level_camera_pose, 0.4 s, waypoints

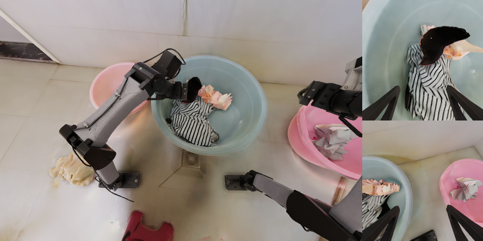R 434 354 214, 25 77 58, 92 0 -40, 91. L -31 498 327, 28 89 35, 96 -23 -16, 92. Camera 728, -1 93 37, 100 1 0
R608588303525577558592500460091 L492625332528589535596477484092

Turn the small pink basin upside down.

R608588303525577558592500460092 L472614337530578554587454518092
